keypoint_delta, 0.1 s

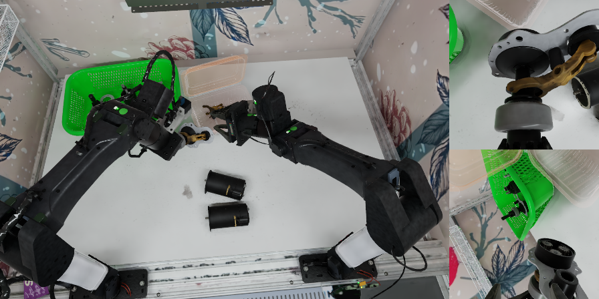R -30 655 420, -80 43 41, 19 84 -50, 39. L -150 671 352, 15 95 27, 82 3 -57, 26. Camera 847, -1 89 45, 100 1 0

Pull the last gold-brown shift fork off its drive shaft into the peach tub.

R500502499495477503489488501 L508491517453496540493493506
